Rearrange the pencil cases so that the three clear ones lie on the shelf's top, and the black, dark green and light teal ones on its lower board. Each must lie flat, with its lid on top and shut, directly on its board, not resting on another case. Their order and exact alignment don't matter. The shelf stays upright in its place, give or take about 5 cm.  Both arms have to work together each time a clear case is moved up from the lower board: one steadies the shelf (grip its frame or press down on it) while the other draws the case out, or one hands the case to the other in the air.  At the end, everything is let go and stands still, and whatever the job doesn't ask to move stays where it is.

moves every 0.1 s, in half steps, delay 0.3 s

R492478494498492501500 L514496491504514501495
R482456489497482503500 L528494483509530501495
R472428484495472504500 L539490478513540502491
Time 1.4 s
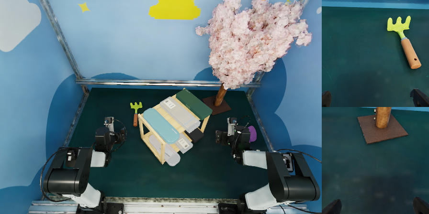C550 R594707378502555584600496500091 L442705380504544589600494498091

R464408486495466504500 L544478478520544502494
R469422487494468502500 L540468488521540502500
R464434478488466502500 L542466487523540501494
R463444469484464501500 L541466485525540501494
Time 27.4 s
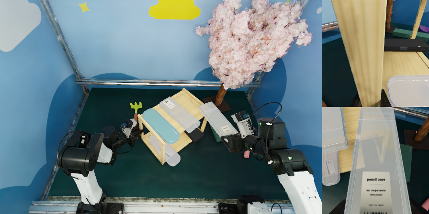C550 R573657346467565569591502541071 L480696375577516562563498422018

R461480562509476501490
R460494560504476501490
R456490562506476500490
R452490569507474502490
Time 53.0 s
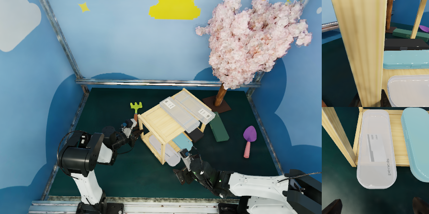C550 R528708332451563560577500563090 L480696375577516562563499422018

R467522523
R459530536
R452520548
R449500551505498511500
R452494548506496513500
R462494539505494509500
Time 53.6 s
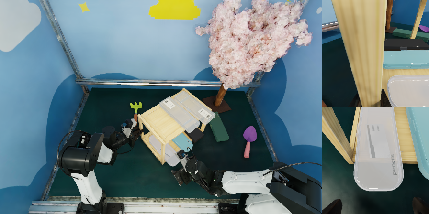C550 R526714334454567559578498563090 L480696375577516562563498422018

R468496533504494507500
R476494524504494505500
R480494517503494503500
R485494511502494501500
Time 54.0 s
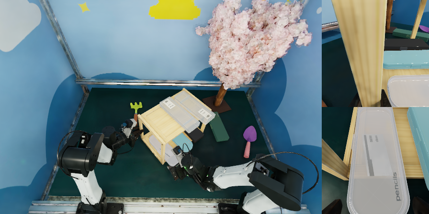C550 R522716340453565560579500562090 L480696375577516562563498422018

R486496509
R486496509
R488498508
R490498507
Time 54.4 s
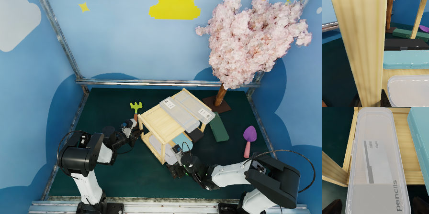C550 R521716341452563561578500562090 L480696375577516562563498422018

R495500504
R498500501500498500466
R498500501500500500466
R500500500500500500482
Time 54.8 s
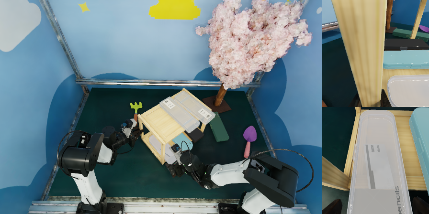C550 R520715342451563560577500563090 L480696375577516562563498422018

R500500500500500500486
R500500500500500500486
R500500500500500500486
R514494483
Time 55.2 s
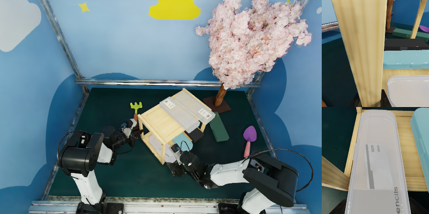C550 R519715342450563560577500564071 L480696375577516562563498422018

R527488466
R543478455498502501490
R552470451498506501490
R556462449500508500490
R564462449497510497490
R577458443496512493490
R586456440493514490490
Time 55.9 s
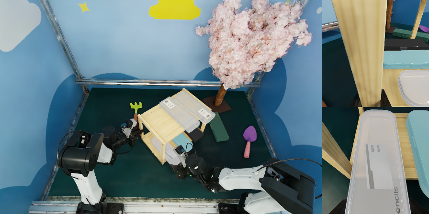C550 R524710337449561560576501565071 L480696375577516562563498422018

R596456431491510486490
R602456429488508483490
R601448427490504480490
R597438426490500482490
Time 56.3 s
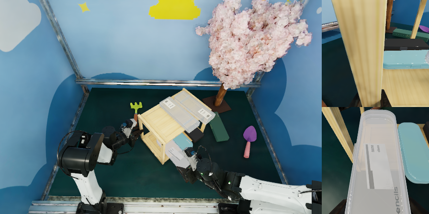C550 R531697329447557562577503564071 L480696375577516562563498422018

R595436429492494481490
R595436433492490481490
R577430451497490484490
R558422465501490489490
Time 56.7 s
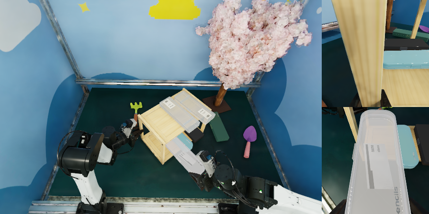C550 R542682318444558560575504566071 L480696375577516562563498422018

R529428491505496494490
R507436508505498496490
R497468511504500493490
R498490507502500493490
